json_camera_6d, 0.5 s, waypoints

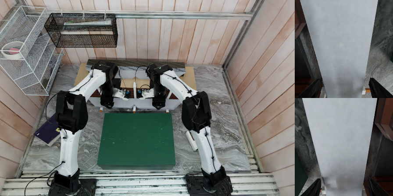R 60 24 988, -1 55 83, 5 -83 55, 74. L -203 19 989, -1 57 82, -5 82 -57, 74. Camera 898, 1 -56 -83
{"right": {"position": [0.060, 0.024, 0.988], "rotation": [-0.999, -0.046, 0.017, 0.047, -0.832, 0.552], "gripper": 0.074}, "left": {"position": [-0.203, 0.019, 0.989], "rotation": [0.999, 0.048, -0.015, -0.048, 0.823, -0.566], "gripper": 0.074}}

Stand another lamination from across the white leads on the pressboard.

{"right": {"position": [0.060, 0.025, 0.989], "rotation": [-0.998, -0.058, 0.025, 0.063, -0.832, 0.552], "gripper": 0.074}, "left": {"position": [-0.203, 0.019, 0.989], "rotation": [0.999, 0.049, -0.015, -0.049, 0.822, -0.568], "gripper": 0.074}}
